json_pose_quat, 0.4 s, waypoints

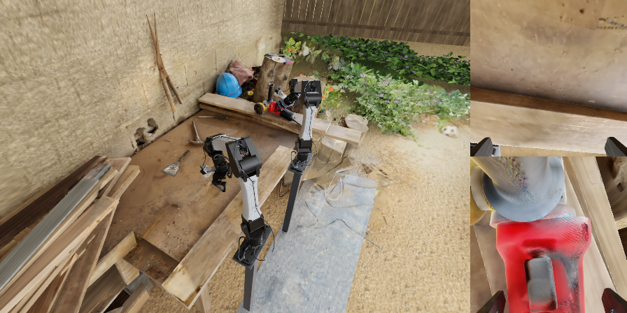R 287 -625 150, 58 -16 -80, -28 -96 -1, 85. L 242 140 101, -21 -7 -97, 23 -97 2, 95. Camera -208 813 929, 40 -66 -63, -86 -51 0
{"right": {"position": [0.287, -0.625, 0.150], "rotation": [0.042, 0.938, -0.134, 0.315], "gripper": 0.085}, "left": {"position": [0.242, 0.140, 0.101], "rotation": [0.025, 0.987, 0.112, -0.111], "gripper": 0.095}}

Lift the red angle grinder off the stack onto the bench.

{"right": {"position": [0.291, -0.622, 0.143], "rotation": [0.042, 0.938, -0.134, 0.316], "gripper": 0.039}, "left": {"position": [0.245, 0.216, 0.115], "rotation": [0.022, 0.967, 0.229, -0.108]}}
